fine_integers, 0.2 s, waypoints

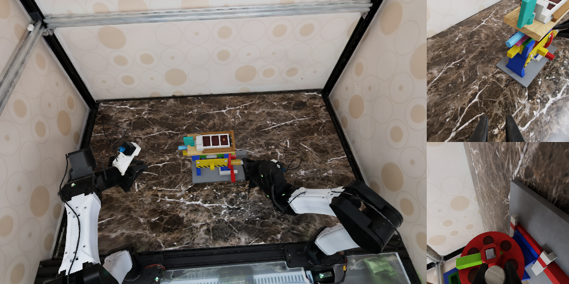R 325 -106 90, 83 36 -43, -48 4 -88, 15. L 278 253 201, 57 -63 -53, -74 -67 0, 19. Camera -113 46 927, 54 -4 -84, -7 -100 0
32450,-10563,8952,-15862,13300,-5845,1519,27846,25253,20141,22350,-9876,12453,1909

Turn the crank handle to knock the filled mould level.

33354,-9452,11732,-15315,12724,-5760,1306,27855,25242,20124,22346,-9871,12449,1891
